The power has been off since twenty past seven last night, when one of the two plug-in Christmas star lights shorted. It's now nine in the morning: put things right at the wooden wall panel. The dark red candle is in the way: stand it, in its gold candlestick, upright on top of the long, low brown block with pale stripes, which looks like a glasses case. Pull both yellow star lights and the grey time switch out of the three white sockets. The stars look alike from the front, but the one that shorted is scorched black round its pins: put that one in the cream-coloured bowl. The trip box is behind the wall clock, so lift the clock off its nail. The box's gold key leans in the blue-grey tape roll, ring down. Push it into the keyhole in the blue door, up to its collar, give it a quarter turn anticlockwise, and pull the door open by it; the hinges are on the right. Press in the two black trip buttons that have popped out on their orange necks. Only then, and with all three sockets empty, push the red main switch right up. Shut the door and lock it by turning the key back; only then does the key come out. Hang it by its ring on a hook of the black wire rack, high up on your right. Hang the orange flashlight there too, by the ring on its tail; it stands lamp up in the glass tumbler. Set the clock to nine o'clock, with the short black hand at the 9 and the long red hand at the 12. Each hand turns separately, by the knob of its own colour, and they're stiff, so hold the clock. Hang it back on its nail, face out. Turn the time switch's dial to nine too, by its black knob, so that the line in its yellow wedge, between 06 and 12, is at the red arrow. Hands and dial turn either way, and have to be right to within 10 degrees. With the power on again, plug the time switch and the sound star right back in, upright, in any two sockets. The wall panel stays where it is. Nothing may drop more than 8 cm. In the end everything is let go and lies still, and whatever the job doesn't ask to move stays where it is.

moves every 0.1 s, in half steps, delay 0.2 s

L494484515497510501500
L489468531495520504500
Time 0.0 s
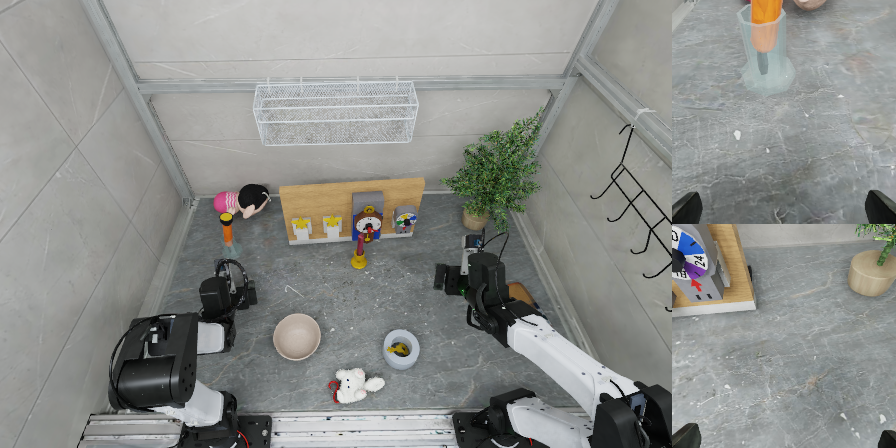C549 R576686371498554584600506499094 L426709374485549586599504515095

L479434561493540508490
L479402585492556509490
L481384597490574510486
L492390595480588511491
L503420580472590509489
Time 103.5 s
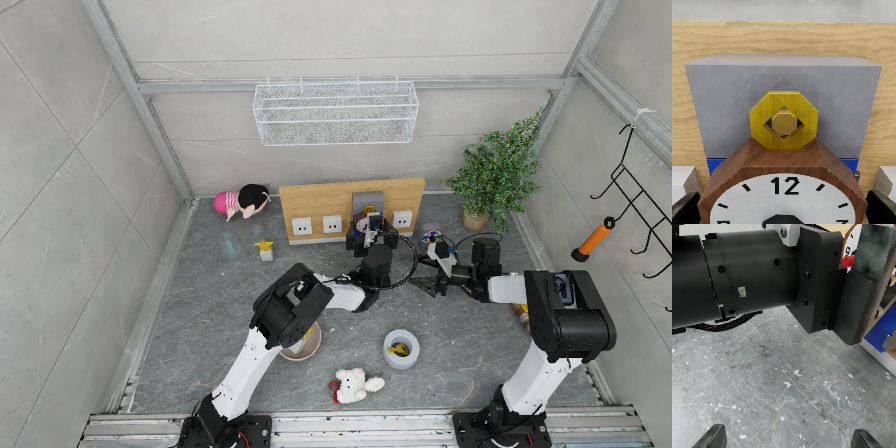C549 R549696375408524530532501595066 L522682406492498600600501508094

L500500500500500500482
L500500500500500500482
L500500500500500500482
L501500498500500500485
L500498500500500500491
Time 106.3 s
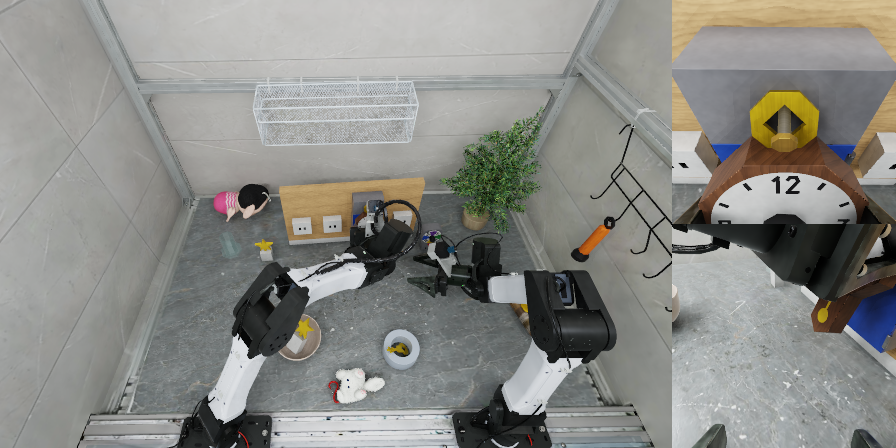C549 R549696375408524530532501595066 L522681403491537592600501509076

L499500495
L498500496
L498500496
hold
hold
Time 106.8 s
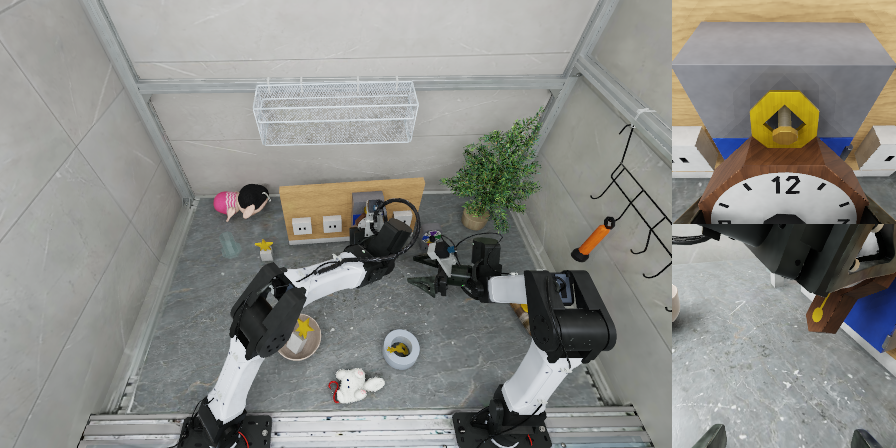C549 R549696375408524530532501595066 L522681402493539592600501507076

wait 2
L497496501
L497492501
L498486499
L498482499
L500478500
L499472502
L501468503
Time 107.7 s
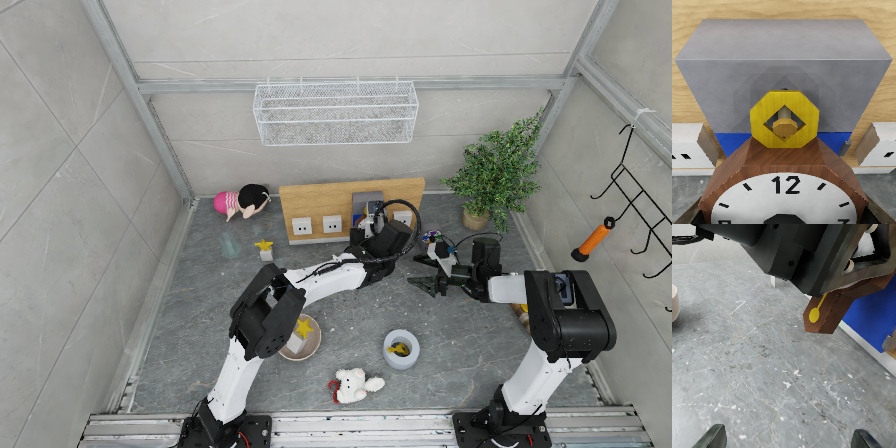C549 R549696375408524530532500595066 L522681401492539592600502508076

L501464503
L500464504
L501464505503498495490
L502464508506498494490
L502464508506498494490
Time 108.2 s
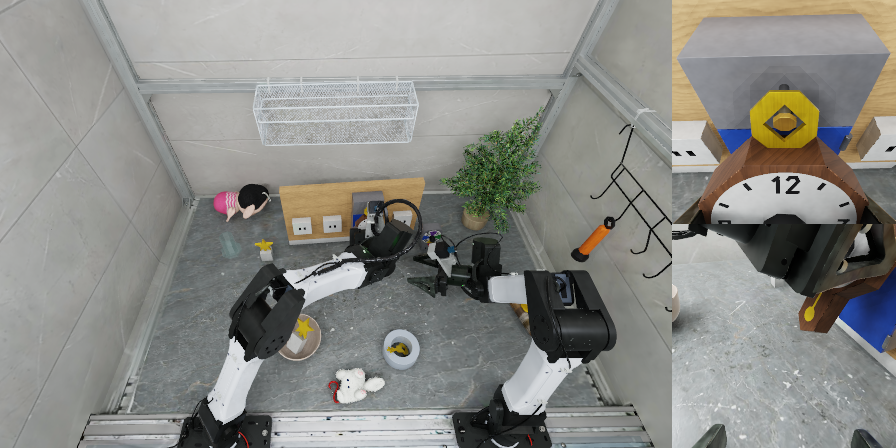C549 R549696375408524530532500595066 L522681400492541591600505507076

L502464508507498492490
L502466508507498492490
L504466509507498492490
L504468509507498492490
L504470509507498492490
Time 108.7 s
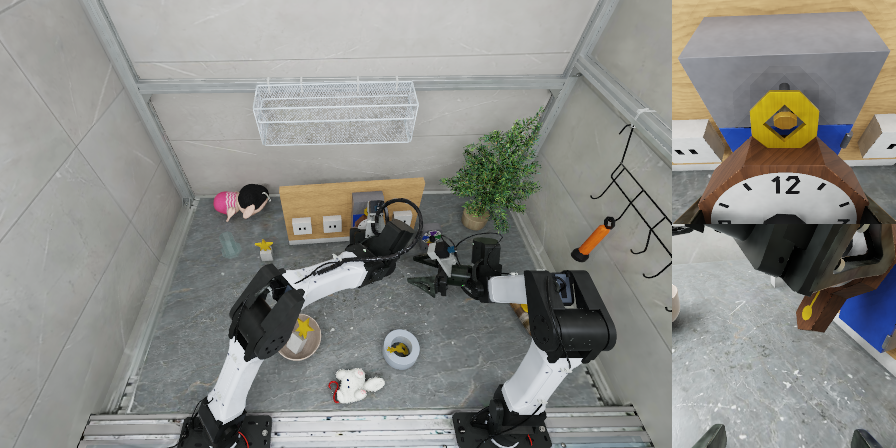C549 R549696375408524530532500595066 L522680400491542590600505507076

L500500500500500500490
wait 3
L502494501504500498490
L502488501506500494490
L502488497506500494490
L503486495508500493490
L503484490508500493490
L502484488506498494490
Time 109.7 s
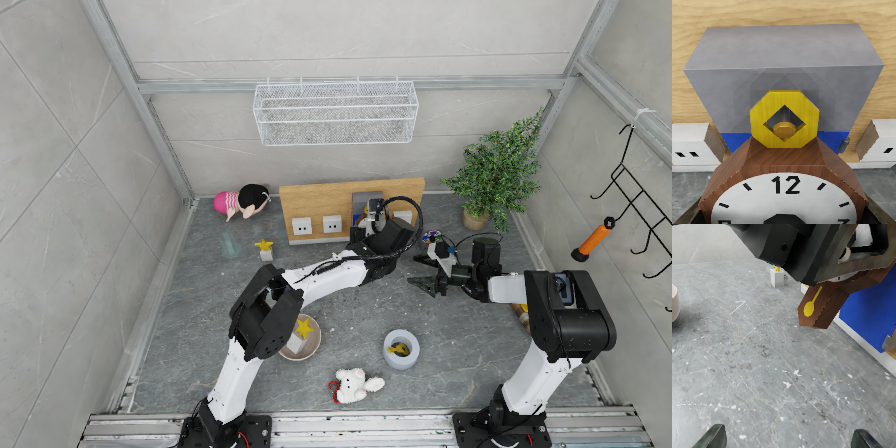C549 R549696375408524531532500595066 L522679400491541591600504508076

L502482485505498496490
L503482483505498496490
L501482482
L499488481
L496498486
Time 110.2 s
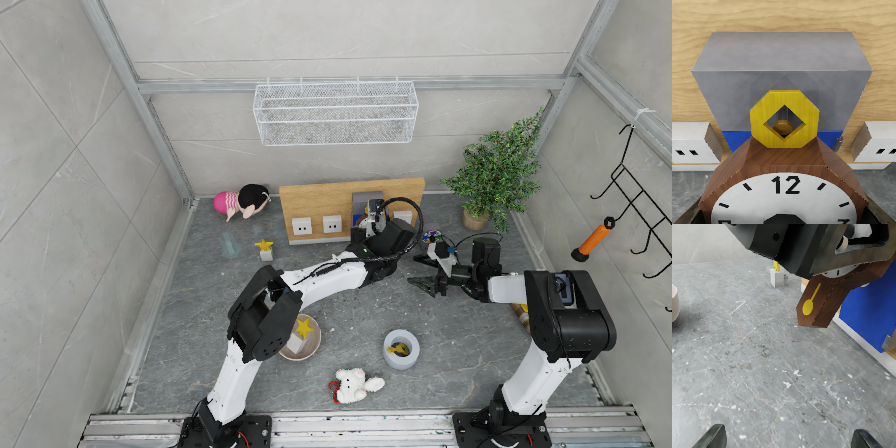C549 R549696375408524531532500595066 L523677398492540591600501508076

L496506491
L495514493
L498516492
L498516492
L498516492
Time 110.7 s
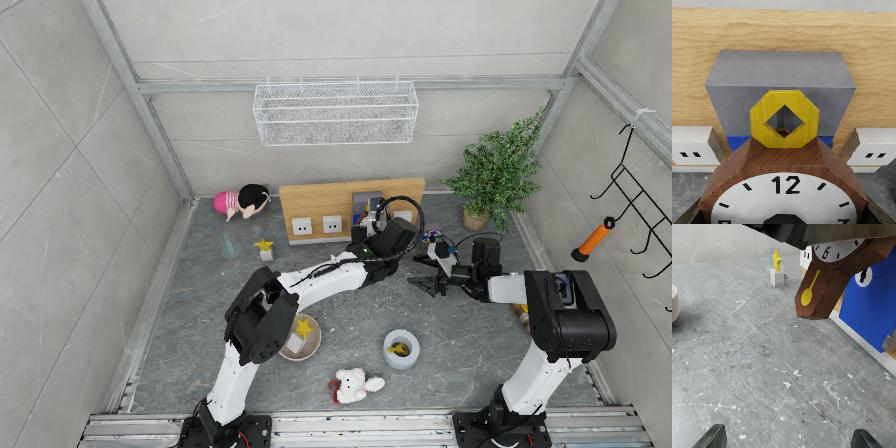C549 R549696375408524531532500595066 L523674397493539592600500508076

L497514494
L498508496
hold
hold
hold
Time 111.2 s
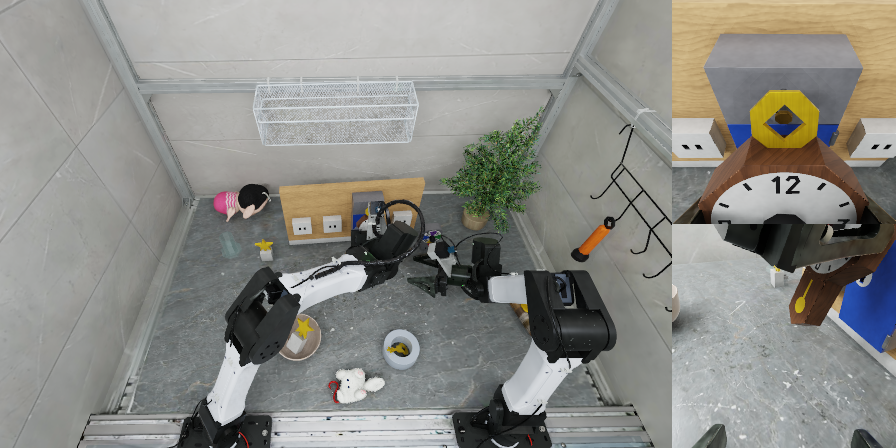C549 R549696375408524531532500595066 L523677396492539592600501508076

hold
hold
L501500482
L502500464
L490504457494494494490
L479506460489488491490
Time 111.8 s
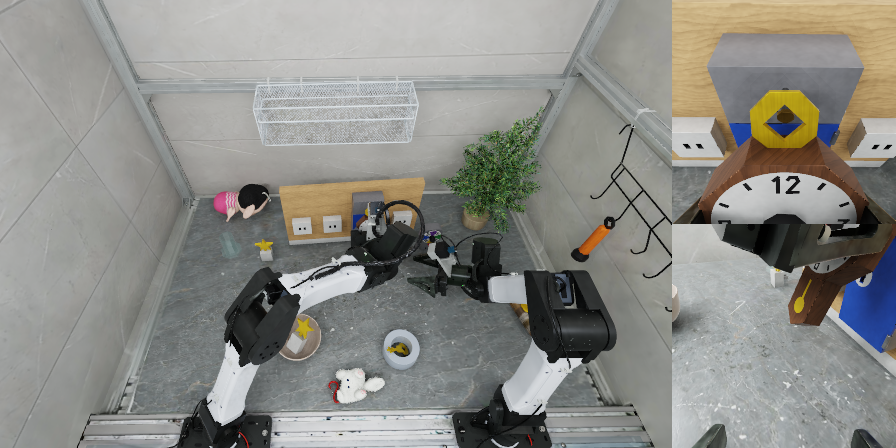C549 R549696375408524531532500595066 L523677394492539592600501509076

L448516470478474483490
L421528473466464478490
L401536471456454472490
L391536470451450465490
R472508496 L382542465447446460490
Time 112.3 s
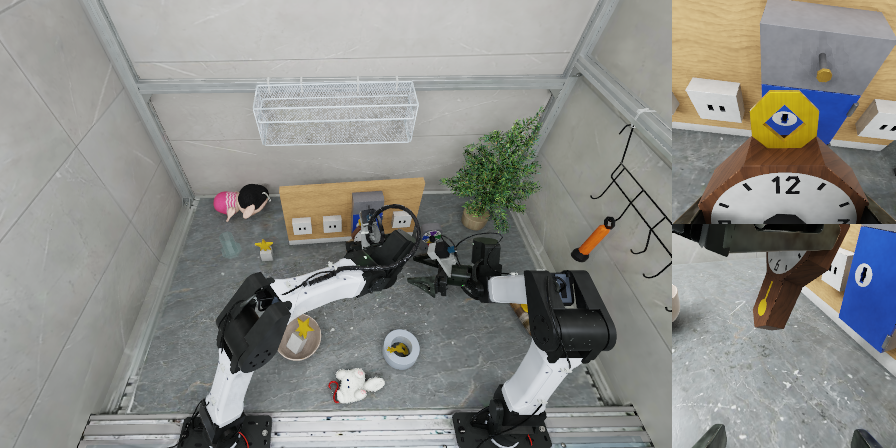C549 R549696375408524531532500595066 L516678387485550585597491522076

R447514492499498497500 L381550457442444460490
R402528483499496495500 L387558451441444459490
R367542474493494492500 L392566447439446458490
R349556473492498491500 L394574444439446458490
R348562480490502490500 L396580440437446457490
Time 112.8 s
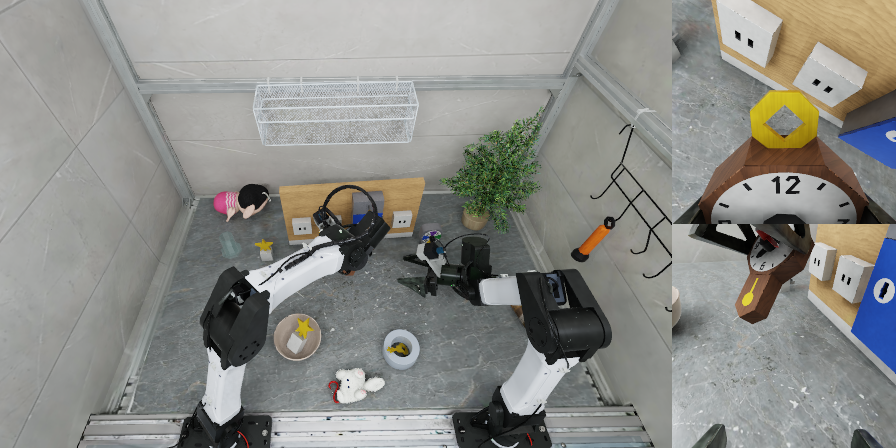C549 R535696373407525526526497596066 L494684384476576560578478559076

R350560488490506490500 L398592437436448459490
R348552496494506490500 L402600434434448458490
R355542500498508492495 L410596432437452457490
R366542497498508492495 L418588434440452456490
R418540485496508491500 L443576442450464462490
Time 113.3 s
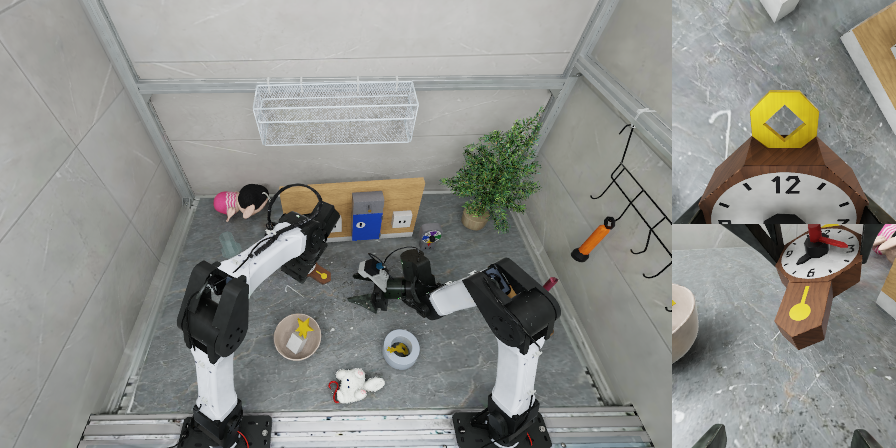C549 R502705365407533518518499598064 L471699379483595526545484588076

R467536477495508493500 L464568450458472469490
R519530467497508494500 L488566456466486478490
R548528461496508495500 L505566464474494485490
R539516467497506498500 L508568470477498492490
R518492489 L504570472478498494490
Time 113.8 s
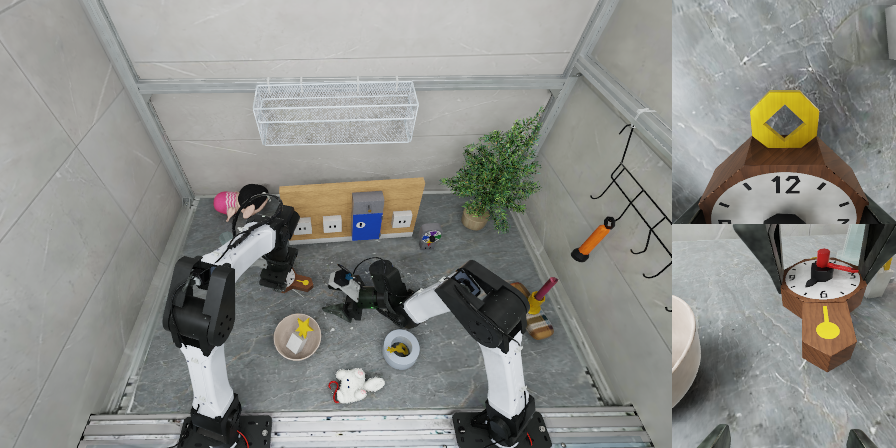C549 R494712358409538517519501598062 L461708375496599510525491596076

R503482506506504506500 L502564473480498495490
R503488506505504503500 L500558472479498497490
R504492505 L500546472479500497490
R504494505 L500540472479500497490
R503496502 L500538468479500497490
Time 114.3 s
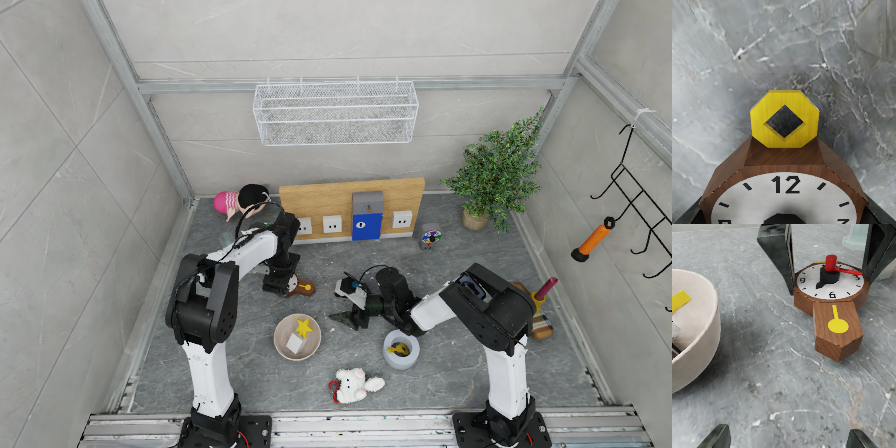C549 R496712357409538518520501598062 L462714375498599510525491596076

L498536467478500499490
R503502499 L499536465478500499490
L497534466478500499490
L498528467479500500490
L497518473484500500490
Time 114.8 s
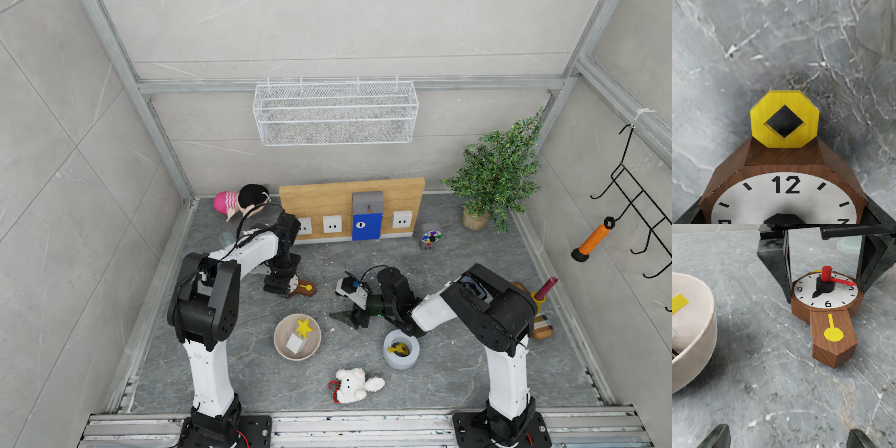C549 R496711357409537520521500598062 L462716375498600508525493597076

L497508482491500499490
L497504489493500500490
L497502494
L497502494
L497502494
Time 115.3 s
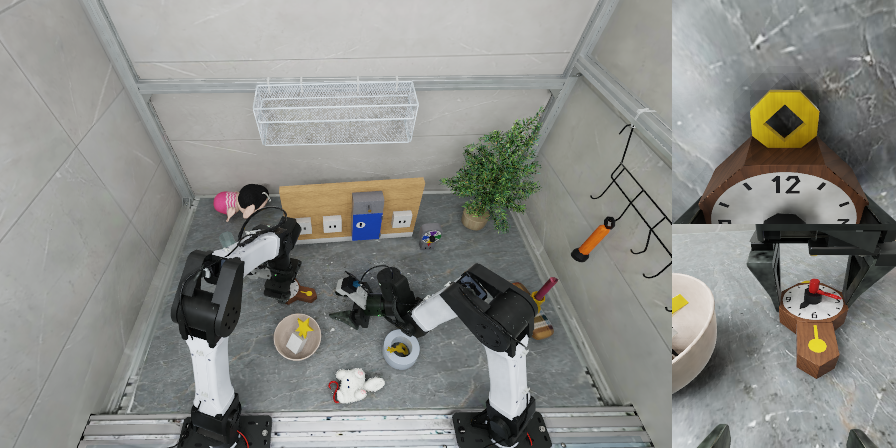C549 R496711357409537520521500598062 L462718372499600502525498597076

L498502496
hold
hold
hold
hold
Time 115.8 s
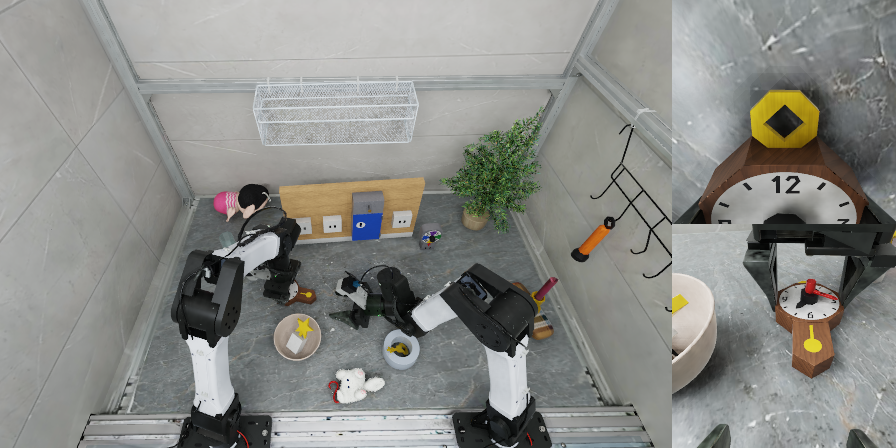C549 R496711357409537520521500598062 L462718371499600500525500597076

hold
L499500502502500501519
L499500502502500501519
L501500503503500499514
L501496505
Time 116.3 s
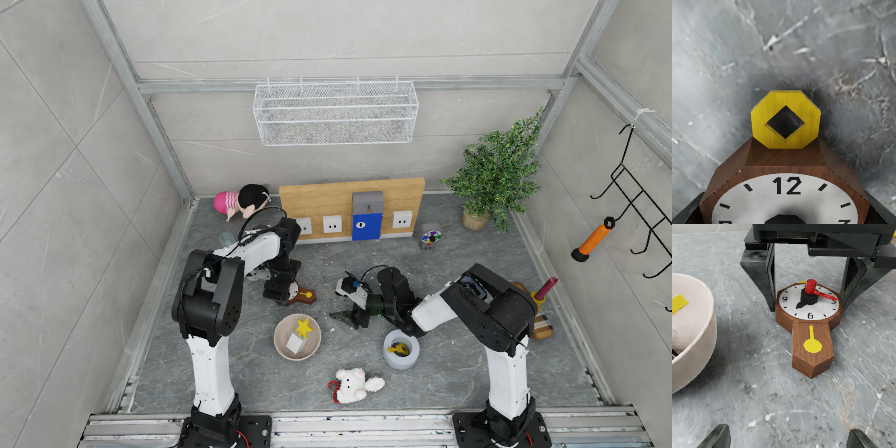C549 R496711357409537520521500598062 L462719370498600499525501597094

L500496507
L501496505
R480498514 L501482503
R461496528 L500470500
R443494543 L499454497
R436506551 L499440497
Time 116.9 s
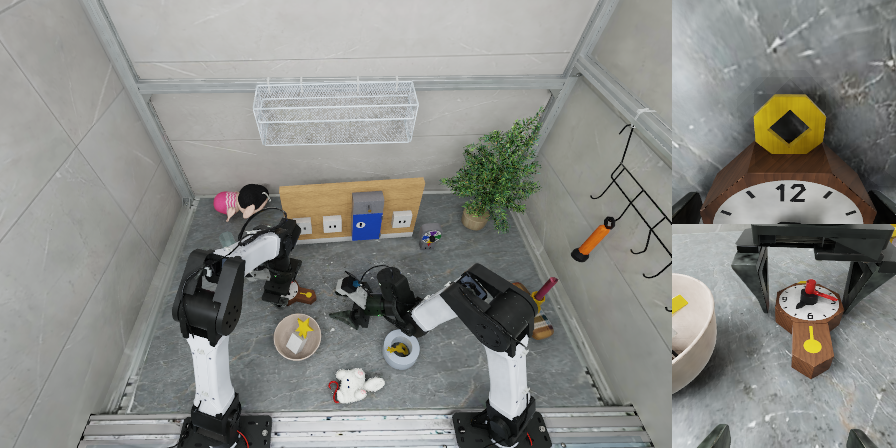C549 R495709359409536520521499598062 L462719370498600499525501597094

R457528526492500493500 L501418503505502499500
R476540505489500491500 L503402511505506499500
R491540492489500491500 L503418511504520500494
R492534493492500493500 L501444503502536501494
R491532495494500494500 L498468492499558502486
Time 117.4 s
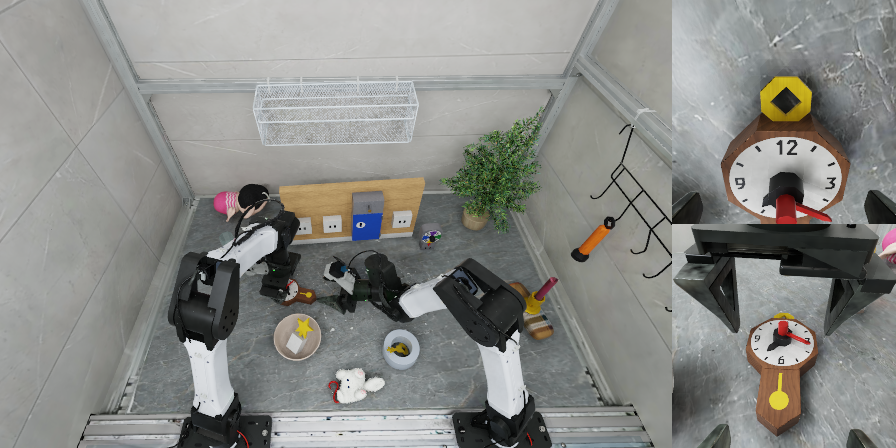C549 R488706366408534522522498597062 L462708372499600501527500596092

R491530495494498494500 L498476492501576503489
R493526496496498495500 L501476498504588500484
R496512500 L501476503504594500489
L501476503504596500484
R496496502 L501476503504598500490
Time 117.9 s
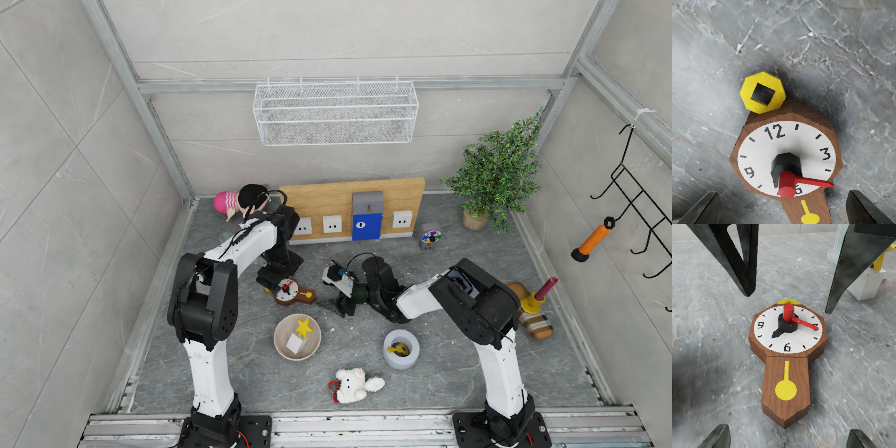C549 R488711365409537520522500598062 L462707371498600499563502577068

L502476504505598499485
L502476504505600499489
L504474505505600499484
L504474505505600499490
L504474505506588497489
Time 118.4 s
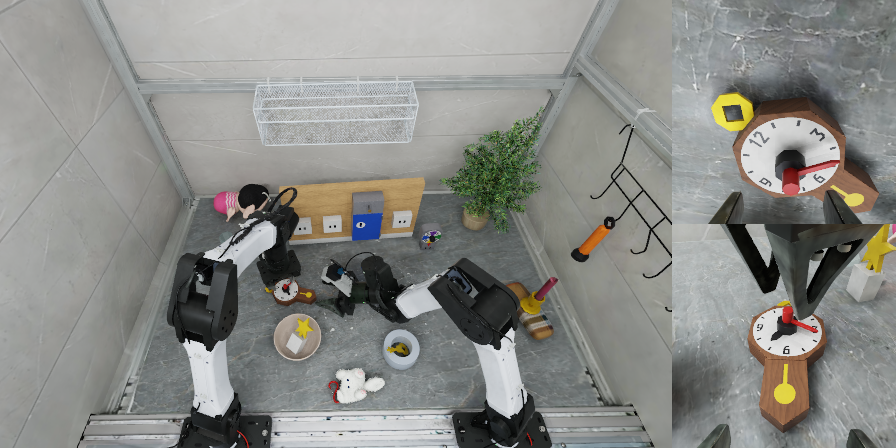C549 R487710365409537520522500598062 L462707371498600498595503530043

L505474507506578497493
L504474509506554497500
L504474509506534497500
L506474510509518496500
L506474513509510496500
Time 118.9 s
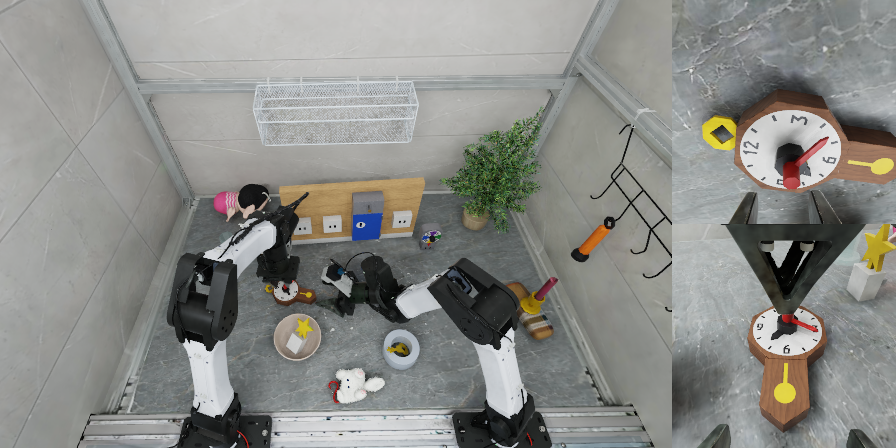C549 R487710365409537520522500598062 L462707370498600498599502488032

L506474513509506496500
L506474513509504496500
L505476512509502496500
L504480509506500497500
L504490505
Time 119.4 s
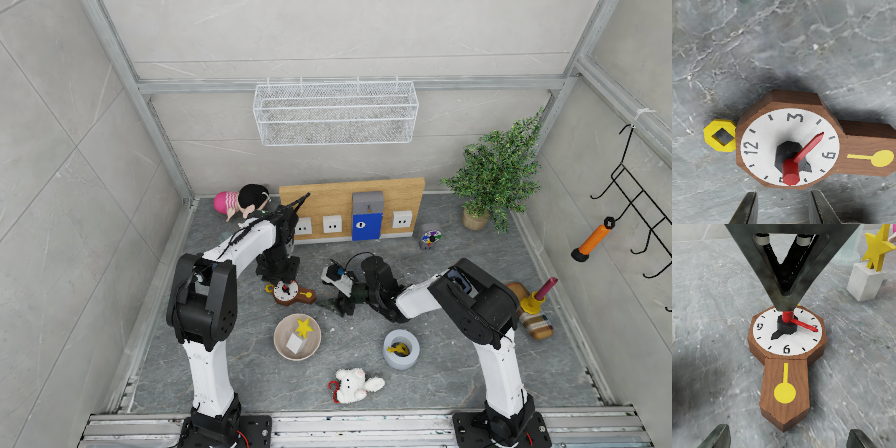C549 R487710365409537520522500598062 L462705371498600500599502484032

hold
hold
L501504498
hold
L499504497
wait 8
R491514499500502500500
R481528501
R468536503499504502500
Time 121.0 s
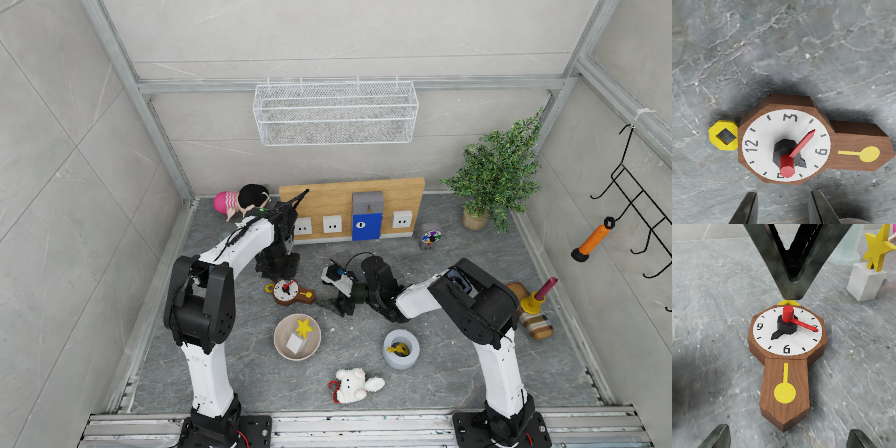C549 R487711365409537520522500598062 L463703372499600502599501484032

R461530508
R457512515501506505500
R456498521503506506500
R471494518501506505500
R487494511501504503500
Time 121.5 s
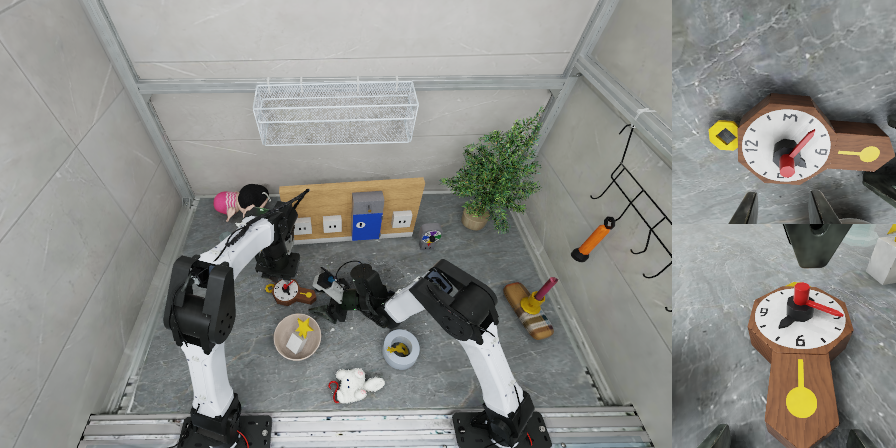C549 R480718365410538520521500598062 L463703372499600502599501484032

R498496508
R499494506
R499494506
R499494506
R499494506
R500494504
R498496503
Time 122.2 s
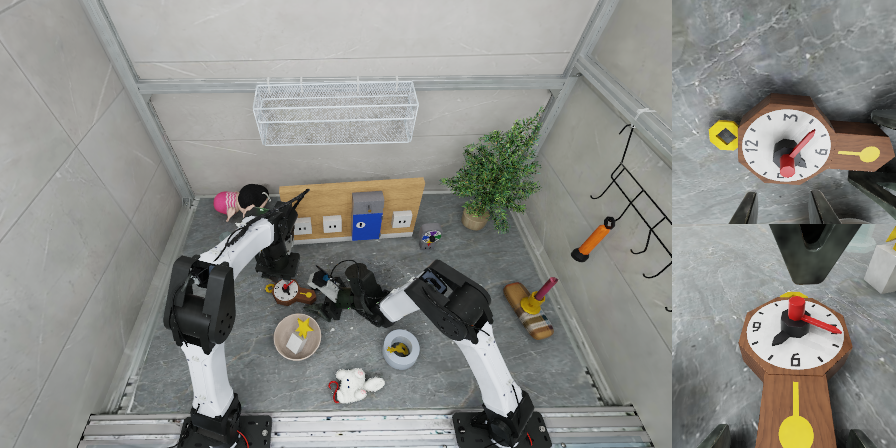C549 R478718366410538521523500597062 L463703372499600502599501484032

R499496502
R499496502
hold
R500498500502500501491
R500500500502500501491
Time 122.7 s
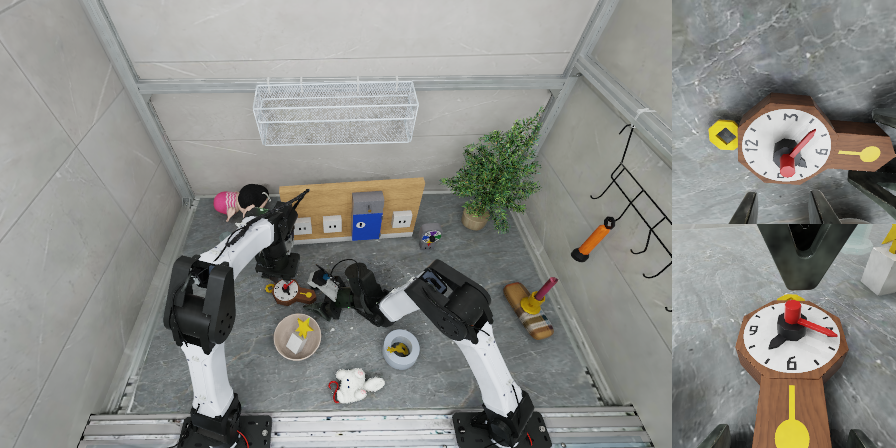C549 R478718366410537521523500597062 L463704371499600502599501484032

R500500500500500500482
R501502498500500500482
R501504498500500500482
R501504498498500499483
R501504498498500499485
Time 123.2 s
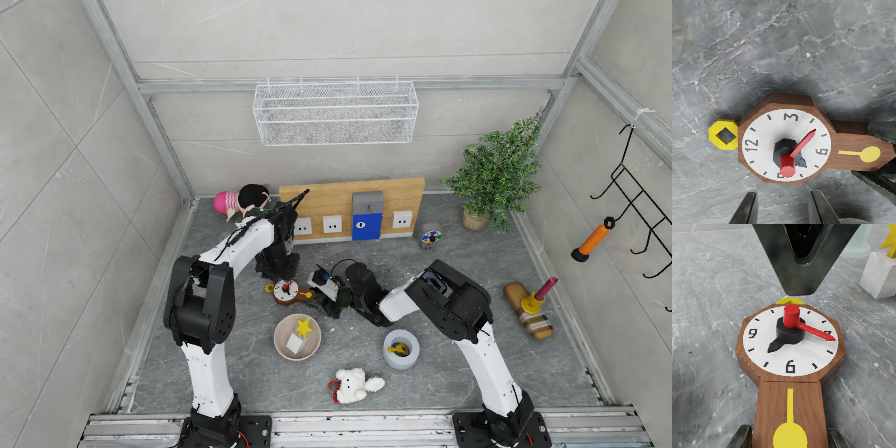C549 R478717367409536522523500597036 L462704371499600502599501484032

R501504498498500499491
R501504498498500499491
R501504498498500499491
hold
hold
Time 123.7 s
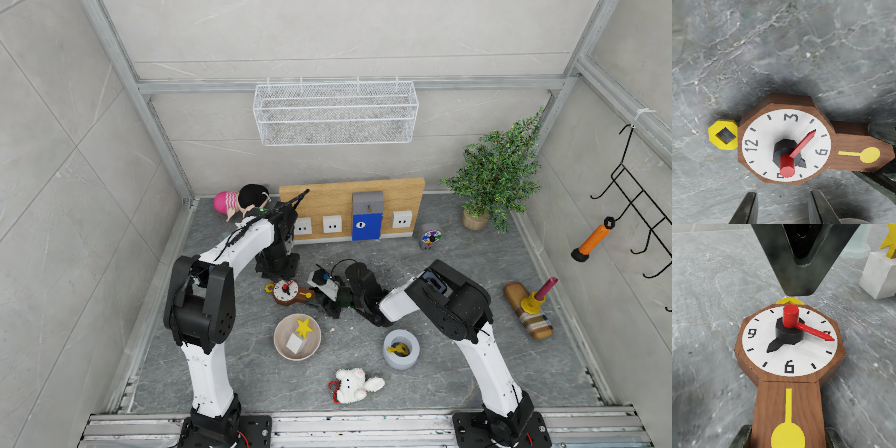C549 R478717367409536522523500597036 L462704371499600501599501484032

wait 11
L503514502499500502508
L505526503499502502508
L504536505499502502505
L505536507
L506532510
L506530513505500499500
L506520513505500499500
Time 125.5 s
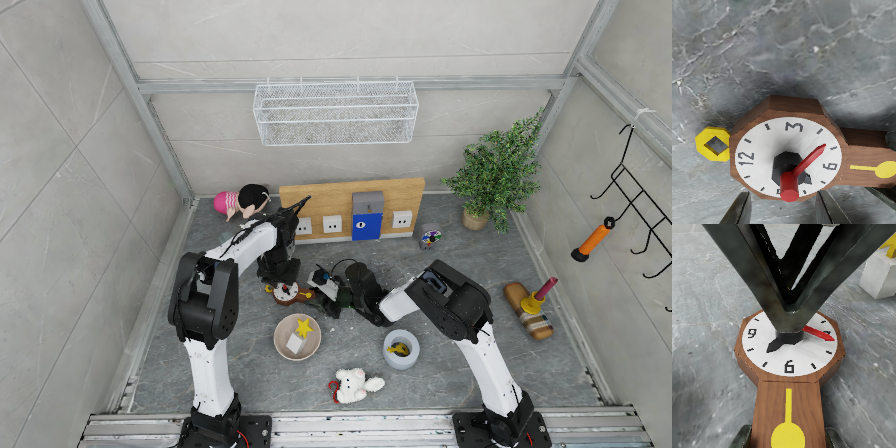C549 R478717367409536522523500597036 L462710370498600498599501484039

L508508514507502500500
L507500511507502500500
L506498510
L505496507
L505496507
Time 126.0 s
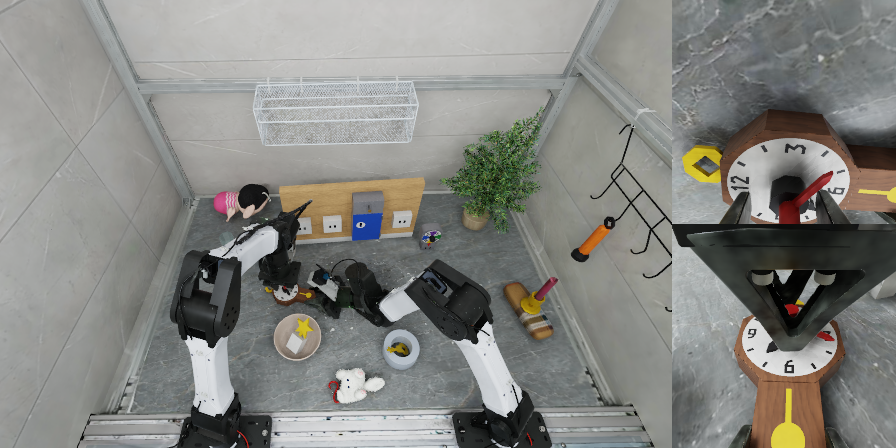C549 R478717367409536522523500597036 L462713371499600499599501484039

L503496506
L502496504
L502496501
L502496501
L502496501
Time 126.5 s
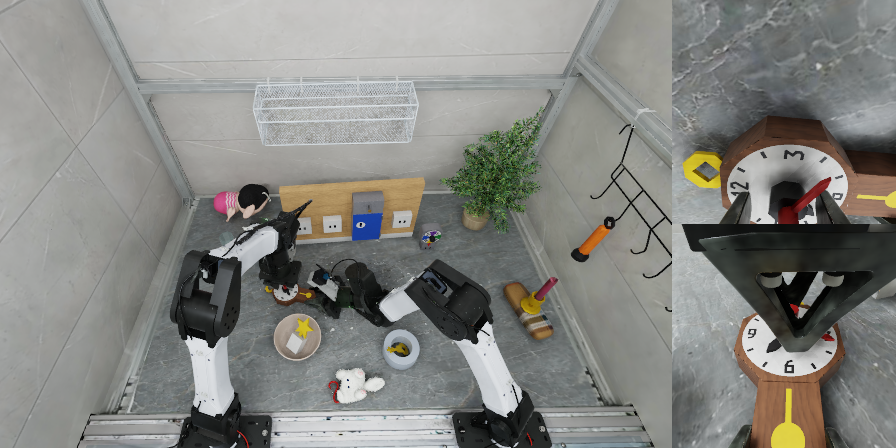C549 R478717367409536522523500597036 L463713372499600500599501484039

L502496501
L502496501
L500496500
L500496500
L500496500
L500496500
L500496500
L500496500
L500496500
L500496500
hold
L500498500500500500494
L500498500500500500494
L500500500498500499488
L500500500498500499488
L500500500500500500488
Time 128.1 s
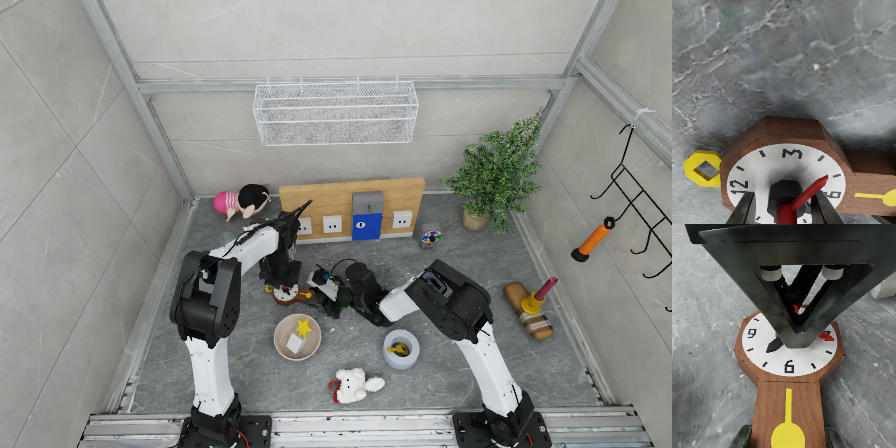C549 R478717367409536522523500597036 L463713372499600501599501484030

L500500500500500500488
L497500501500498500489
L497500501500498500494
L497500501500500500494
L497500501499516502494
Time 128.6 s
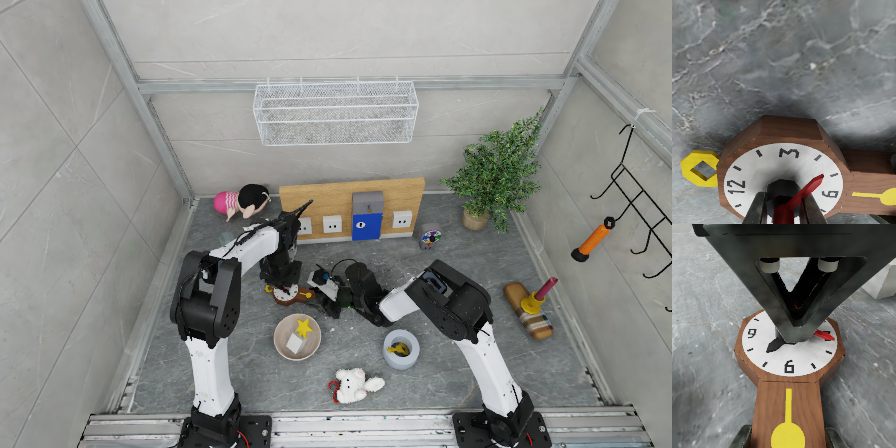C549 R478717367409536522523500597036 L463713372499600501599501484021

L497500501499534502504
L499500502499566502500
L497500501499592502500
L499500502499610502500
L500500500501620503500
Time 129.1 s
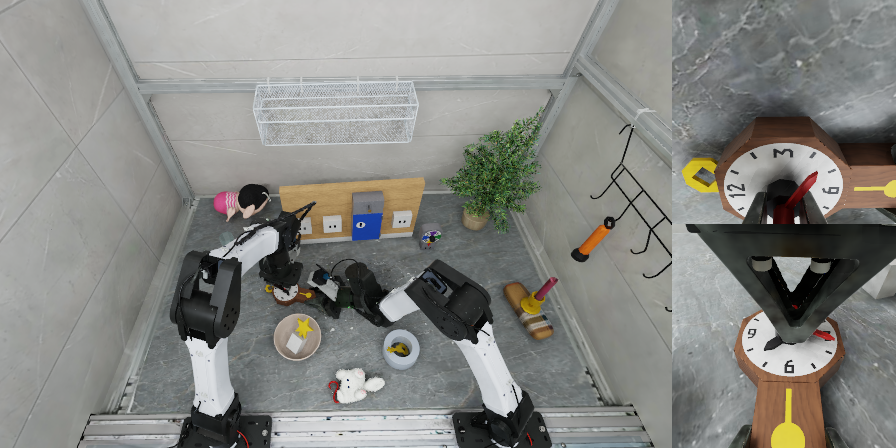C549 R478717367409536522523500597036 L463713372499600501593501463021

L500500500499608502500
L500500500499594502500
L499500502499564502500
L499500502500542500500
L499500502500524500500
